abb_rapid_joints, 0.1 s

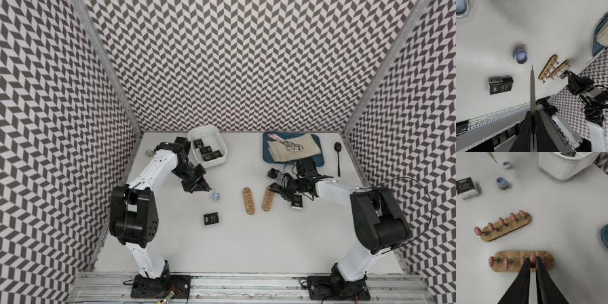R joints 14 100 54 -11 -36 -47, 357 -114 59, 27 67 -69, 94 -34 3, 10. L joints -9 103 84 -70 37 -39, 314 154 138, -9 -60 -79, 52 -71 48, 8. Camera -105 64 884, 63 1 -78, 1 -100 -1
T_ROB_R: MoveAbsJ [14.2,100.3,53.8,-11.1,-35.8,-46.8], vmax, fine, tool0;
T_ROB_R: g_MoveTo 10.2;
T_ROB_L: MoveAbsJ [-8.9,102.6,83.9,-70.2,37.3,-39.3], vmax, fine, tool0;
T_ROB_L: g_MoveTo 7.7;

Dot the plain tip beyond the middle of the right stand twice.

T_ROB_R: MoveAbsJ [20.2,101.9,59.6,-14.4,-37.7,-46.1], vmax, fine, tool0;
T_ROB_R: g_MoveTo 6.4;
T_ROB_L: MoveAbsJ [-8.9,103.4,83.2,-69.5,37.4,-39.2], vmax, fine, tool0;
T_ROB_L: g_MoveTo 0.0;
